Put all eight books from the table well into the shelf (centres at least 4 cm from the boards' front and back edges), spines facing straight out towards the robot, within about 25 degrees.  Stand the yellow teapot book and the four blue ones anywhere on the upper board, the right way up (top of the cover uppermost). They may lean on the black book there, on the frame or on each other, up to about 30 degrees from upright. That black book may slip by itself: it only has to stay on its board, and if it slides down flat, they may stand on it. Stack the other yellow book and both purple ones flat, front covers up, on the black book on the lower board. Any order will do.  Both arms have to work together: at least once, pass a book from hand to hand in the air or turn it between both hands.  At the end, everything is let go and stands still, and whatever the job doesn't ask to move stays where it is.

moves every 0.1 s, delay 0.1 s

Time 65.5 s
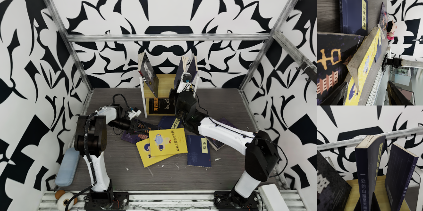C552 R526632393502497600599514498006 L483697360591541493540410482058

L500501498
R501498500
R501498500
hold
R501498500
hold
R502501508
R504504516
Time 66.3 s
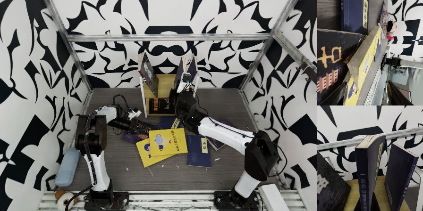C552 R527632393503497600599514498006 L483698360591541492540409485058

R505507523
R504512526
R501512523500496500495
R499511521500496500495
R500508515500495501495
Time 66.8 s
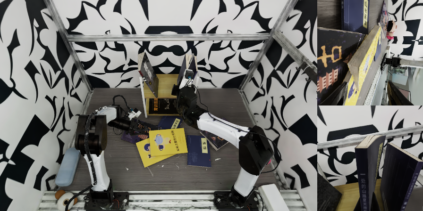C552 R531635402507497600599514494006 L483698360591541491540409486058

R501506511501496501495
R503506506501496501495
R504509504501496501495
R504514502499496500495
R505519500498496500495
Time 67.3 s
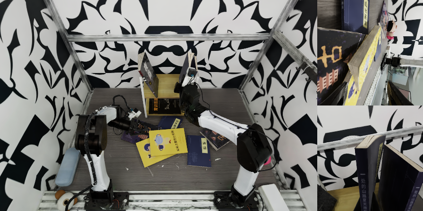C552 R535636407506495600599515495006 L483698360591541491540409485058

R505518499498496500495
R505514498499496500495
R504509497500496501495
R504507496500497501495
R505505496500497501495
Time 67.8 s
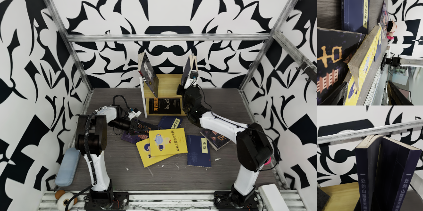C552 R538641408505497600599513495006 L483698360591541491540409485058

R505505495500497501495
R504504495500497501495
R503503494500497501495
R502503494499497501495
R502504494
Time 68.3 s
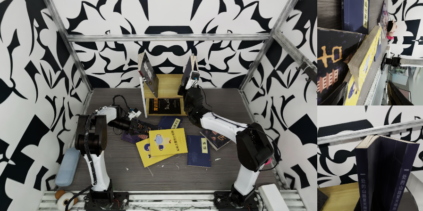C552 R539642408505495600599515496006 L483698360591541491540409485058

R502504494
R502504494
R501504495
R501503498
R500503499
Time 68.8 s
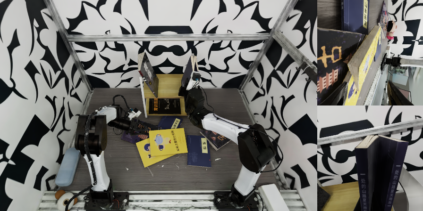C552 R540642407503495600599516498006 L483698360591541492540409485058

R500503500
R500503500
R500503500
R500503500
R500503500
R500503500
R500503500
R500503500
R500503500
R499501500499500499518
R498500500499500499518
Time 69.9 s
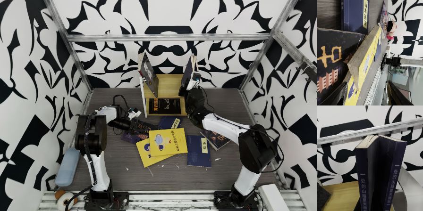C552 R540642407502496600599516499008 L483698360591541492540409485058

R498500500499501499514
R502501502
R502501491
R501501480
R501501469
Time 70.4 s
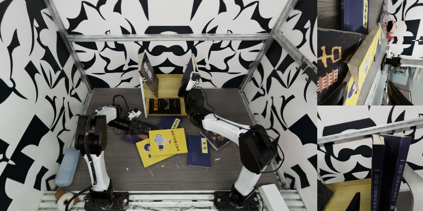C552 R539643405500497600599515500022 L483698360591541492540409485058

R502497468
R499493471
R499492481503502501500
R499493485503501501500
R498494486503501501500
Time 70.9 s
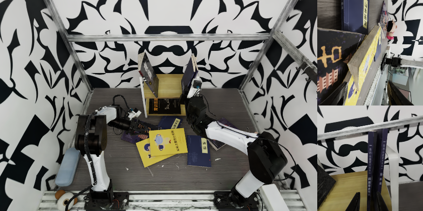C552 R540644394502499600599514498022 L483698360591541492540409485058

R497493485503501501500
R496490486504501502500
R497489488504501503500
R498490489504501503500
R498491489503500502500
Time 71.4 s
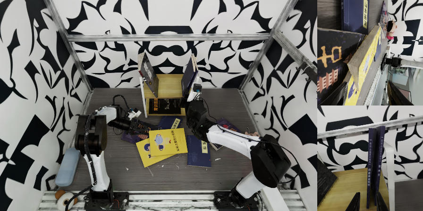C552 R539645390503499600599513497022 L483698360591541492540409485058

R497491489503500502500
R497490492503500502500
R497492495503500502500
R497493497503500502500
R497494497503500502500
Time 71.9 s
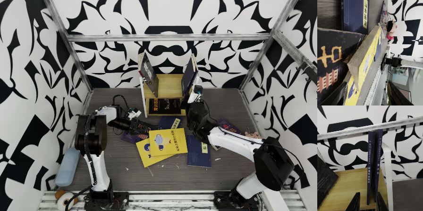C552 R540644388502499600599513498022 L483698360591541492540409485058

R497493498503500502500
R497492498503500502500
R497493498
R498494499
R499496500
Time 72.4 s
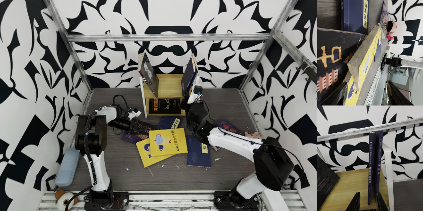C552 R539643387502497600599515498022 L483698360591541492540409485058

R500498500
R499499501
R499499501
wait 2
R500509497494496503500 L499499499501500501500
R501518493488492506500 L499498498501499502500
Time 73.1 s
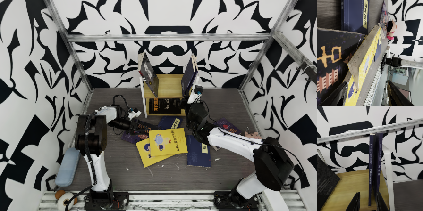C552 R539643387503497600599515498022 L483698360591541492540409485058

R502527489483488509505 L499497498501499504490
R502534486480485510505 L499496500502498505490
R502545487476484510500 L500497502502498506487
R500552487474484509500 L500498502501498507492
R499555486473483509500 L500500502501498507488
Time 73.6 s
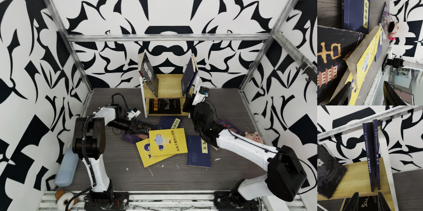C552 R540647383489511599596527507027 L482696359589545494544411485044

R498554483473482510500 L501501501501498508492
R499552482473482511506 L501503500501498508489
R498548481474482511506 L501504500501498508492
R497547479474482511505 L501505500502498508489
R497546478474482512500 L501506499502498509492
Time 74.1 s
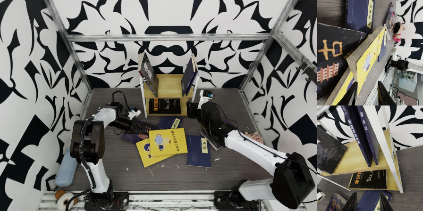C552 R542662379467536587589543516033 L483696358585553496552416485025

R497545477474482512500 L501507499502498509490
R497544476474482512500 L501508499502498508493
R496542475475482512500 L500511499502498508492
R496543474474482512500 L500512499502499508495
R496545474474482512506 L500513500502499507495
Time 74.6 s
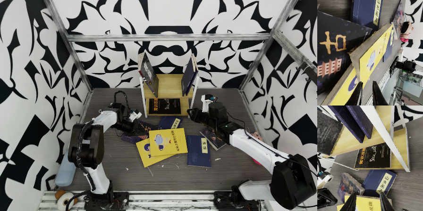C552 R543672374447549569579559518034 L483698355579561497560421486011

R496547474473482512506 L501512501502499506500
R497547472472482512505 L501513501502499505500
R497545471472481513500 L501513501503499505500
R497542471473481513500 L501513502503500504495
R497539471474481513500 L501513502503500504495
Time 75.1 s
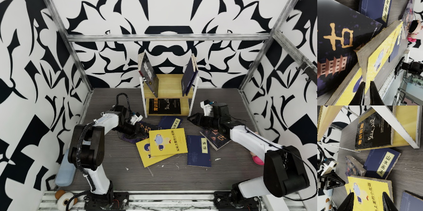C552 R545687369430558543568573512041 L483703353576565497565425487000

R497534472476481514505 L501513504503500503500
R497528474477481515505 L501514504502500502500
R497525476479482514500 L501514504
R496524476481484514500 L502515505
R496516478485488511500 L502514504
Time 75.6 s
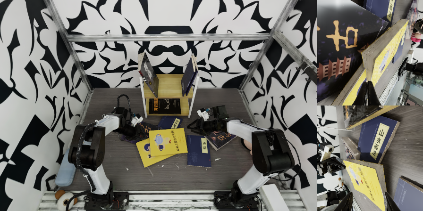C552 R545700363418556514557582504045 L484706353575566499566426485000

R495514481488491509500 L502514503
R495511486491494508500 L501514503
R495512489492495507500 L501514503
R496513490492496507500 L501514502
R497509491493497506500 L501513502
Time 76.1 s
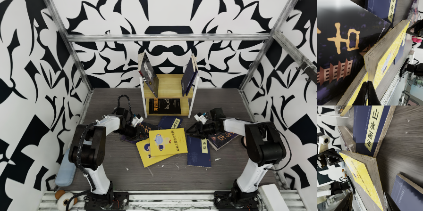C552 R544706360415553505553585501045 L484707354575566500566426484000

R497507493495498505500 L501512501
R496507493495498505500 L501513502
R496509493495499505500 L501513501
R496512492494499505500 L501514501
R496512490493499504500 L501513501
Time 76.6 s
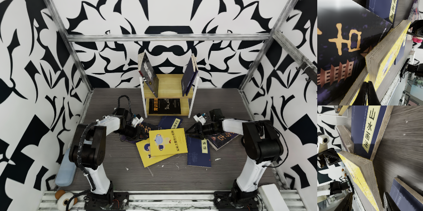C552 R543708361415552505552585502045 L484708354575566500566426484000

R496511488492499504500 L501512501
R497509487492499504500 L501511502
R497508486492499504500 L501511501
R498508486491499504500 L501511501
R498508486491498504500 L500509501
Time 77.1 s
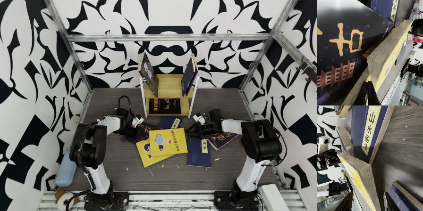C552 R543709362414551506552586504045 L484710354574567499566426485000

R498507486491498503500 L500505501
R499506487492499503500 L500502501
R499503490494499502500
R499501494496499501500
R500500498
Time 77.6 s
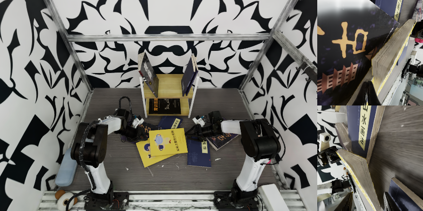C552 R542710358413549501549587498045 L484711354574567499566426485000

hold
R500499502
R500498503
R500498504
R500498504
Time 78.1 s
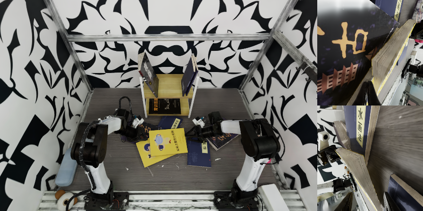C552 R542711357413549500549587496045 L484711354574567499566426485000

R500499503
hold
hold
hold
R495505501 L502500501
R489509501 L504501501
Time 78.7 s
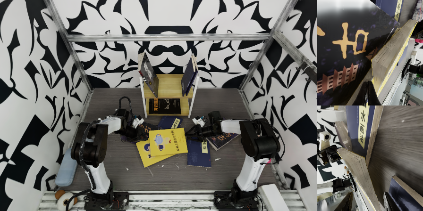C552 R542710358413549500549587497045 L484711354574567499566426485000

R483508501 L505501501
R481506500 L506501500
R483502501 L504501500
R486501501499503499500 L502501499
R487498502499504498500
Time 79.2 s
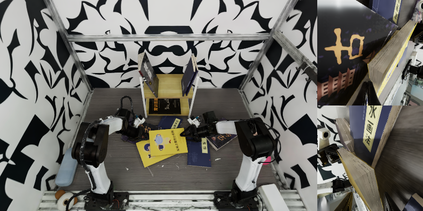C552 R534711358412548498548588500045 L486711355574567499566427484000

R486494501499504498500
R485488501500503498500 L500500498
R484481502501503499500 L500499498
R489473504502503503484 L501498497
R493464506504503507484 L501498497
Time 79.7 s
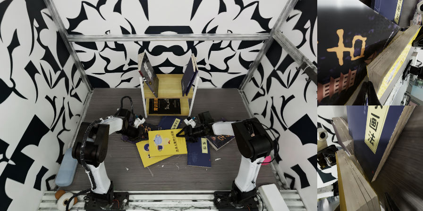C552 R529710356413550497550587495039 L486712355574568499567427485000

R496460507504502510478 L501498498
R497459505504502511486 L501498497
R498461504503501512476 L501498497
R500464502502502512482 L502497498
R502477501500503506490 L502497499
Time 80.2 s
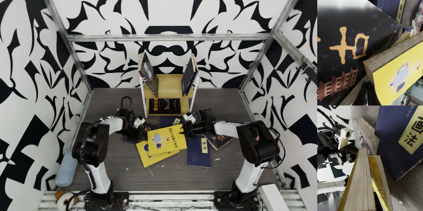C552 R526698358407537498537593500010 L486712354573568499567428485000

R505489501498504502492 L501497500
R504481501499503501492 L493486500
R504473501501502501492 L486475499
R504466502 L479464499
R503461504502502501492 L475457501504500500500
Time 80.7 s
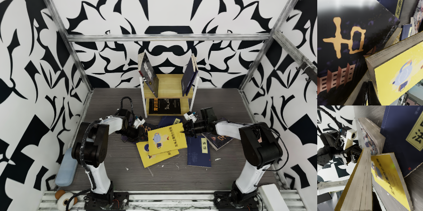C552 R527694357407536498536593495009 L484709353573568496567427487000

R503467505503502502492 L482465502504500499500
R503474504504502502492 L490477500503501499500
R503482503503502502492 L496488498
R503484504503502502492 L497492501
R502483504503502502492 L498491504504501499500
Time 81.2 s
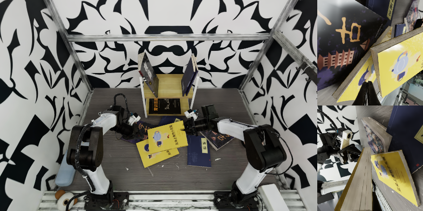C552 R527690357407536498536593495009 L480702352573568497567427487000

R502483504504502502492 L498491505504500499500
R502485504504501502492 L498491506504500499500
R501489503503501501492 L498492505504500499500
R500495503 L499495504
R499497502 L500498501
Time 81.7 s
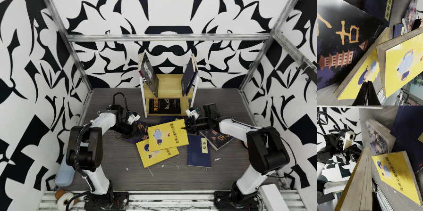C552 R528686358406535500535593496009 L479700353574567499566427484000

R499498502
R499498502
hold
hold
hold
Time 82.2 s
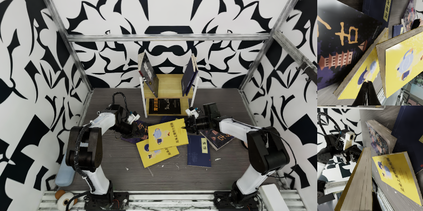C552 R527685358406535501535594497009 L479700353574567499566427484000

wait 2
R504486499503505505492
R508472497505511509492
R510461493507515513492
R509456493507518515492
R505458497506519517492
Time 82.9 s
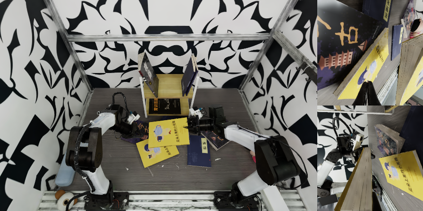C552 R530675355404525513525597500009 L479700353574567499566427484000

R503462499504520518492
R501465503502520518492
R498465504501520519492
R497468507501519518492 L507487499501495499514
R498473510500519517492 L515474498502489498509
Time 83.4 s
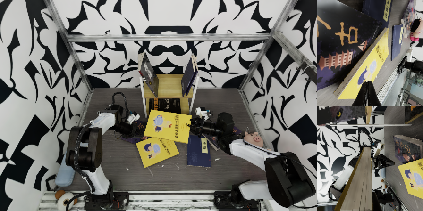C552 R529663353406506532506600499009 L479700353574567500566427485003

R500477512499518516492 L520464497503485497506
R502480515499518516492 L522460498503484496505
R502482516499518516492 L519463502502482495507
R502484518498518515492 L515466505500481495500
R503491515498514511492 L508480507499485498500
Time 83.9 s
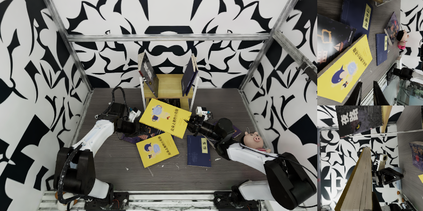C552 R527656355412492546489599497009 L487682350578561516563423489015

R505495519497514511492 L506478509500485498508
R505494522497515512492 L505475510501484497508
R503493524496516514492 L507466509504483496500
R503491519498513511492 L505473509504486497500
R507486527500514513492 L503473512504485497508
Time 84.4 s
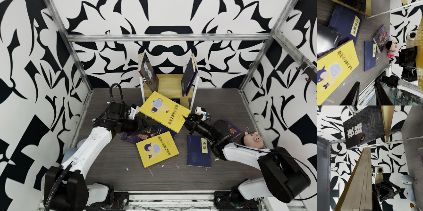C552 R526656360418488556480598492009 L491670350578556528559419495023

R509481535501515514492 L501472515504483497508
R509481541500515516492 L502463516506481496500
R509485530501513513492 L502453518510480494508
R510487518502510510492 L501449522511479493508
R509488509503507507492 L499453524511479493505
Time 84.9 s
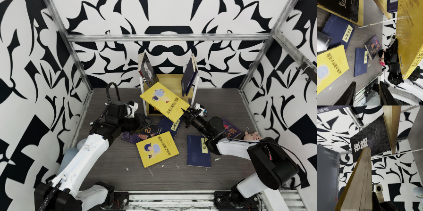C552 R526654370427482566469594491009 L493657350576549543554416500037

R508489507503506505492 L499459525510479493509
R507491506503505505492 L498465524509480493509
R506491506503505504492 L498468523508481493505
R505493505503504504492 L497469522508483494500
R503495503502503502492 L497471519508486495500
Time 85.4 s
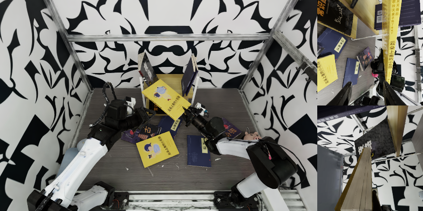C552 R527652371430478568465593493009 L494648353570542558549413505046

R502497502 L498473518509486494509
L499475518509486493509
L500476518509486492505
L499479518508485492500
L499483518507485492500
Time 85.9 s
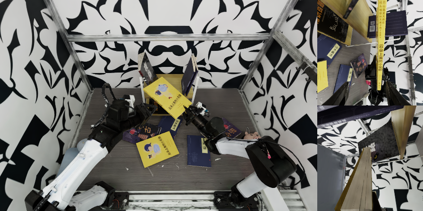C552 R528651372431477569463593495009 L495643355566536566544410505054

L498488516506488494500
L496490514505490496500
L495492512504492497500
L496493511504493498500
L497494510504494498500
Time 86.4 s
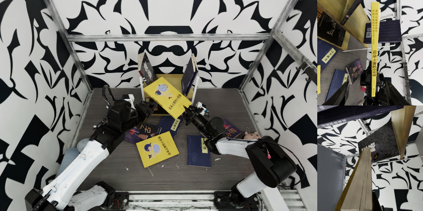C552 R528651372431477569463593495009 L496641357563532571540408506054

L498494509504495498500
L499495508503496498500
L499498506502497499500
L500500504
L500502502
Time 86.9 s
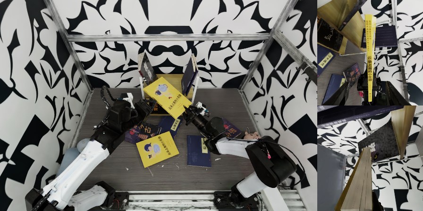C552 R528651372431477569463593495009 L495638359560527575537407504054

L501503501
L501503500
L501503500
hold
hold
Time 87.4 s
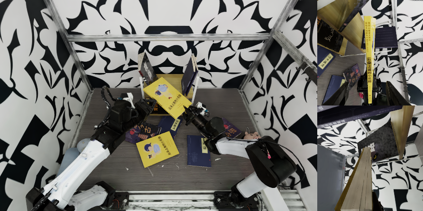C552 R528651372431477569464593495009 L495639360559528576538407504054

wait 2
L508504510499502500500
L514506519
L518506524499502500500
L517496521
L515484516504502497500
R496497495502498501492 L514483513504502496500
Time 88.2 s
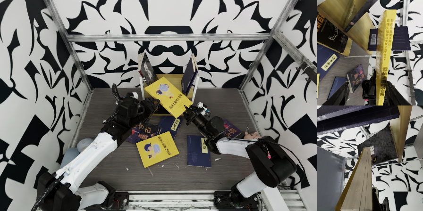C552 R530652374434478572464593495009 L499646367558534574541409509054

R494497493502496501492 L514484511504502497500
R492497491502494500492 L513486510504502497500
R490497490502493500492 L512486508504502497500
R495499495501497500492 L509487508504502497500
R505500504 L507484508504501497500
